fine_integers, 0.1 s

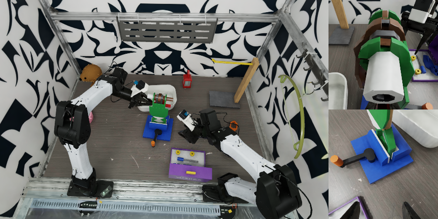R 256 -113 141, 41 60 -68, 82 -57 -1, 50. L 354 50 217, -11 -92 -37, -99 12 1, 12. Camera -169 -36 925, 56 2 -82, 4 -100 0
25585,-11326,14096,-22883,-11885,-9917,4969,35442,4999,21710,13797,-15497,9257,1193

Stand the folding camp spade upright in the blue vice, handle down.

25587,-11327,14110,-22887,-11866,-9918,4974,35385,5591,21667,13512,-15368,9605,0
